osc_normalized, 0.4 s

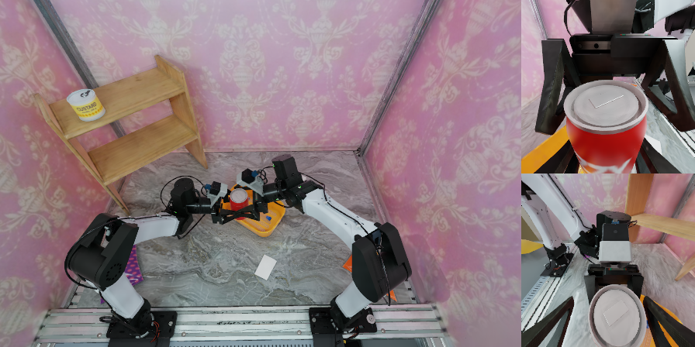R 296 10 241, -1 94 -33, 100 1 -1, 91. L 303 4 195, -1 -100 -6, -100 1 1, 58. Camera -115 -55 870, 64 -1 -77, -2 -100 0

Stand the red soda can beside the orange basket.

[0.001, 0.001, -0.001, -0.001, 0.000, 0.001, -0.93, 0.000, 0.000, 0.000, 0.000, 0.000, 0.000, 0.02]
